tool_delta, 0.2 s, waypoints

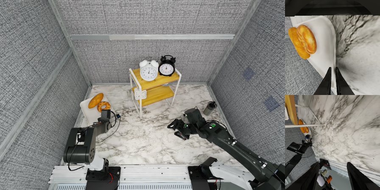R 180 715 320, -58 76 28, 68 65 -34, 66. L -292 858 454, -35 76 54, 41 65 -64, 11. Camera 880, 0 77 64, 100 0 0

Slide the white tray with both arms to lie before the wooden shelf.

R500500500500500500501 L498504501499499500489
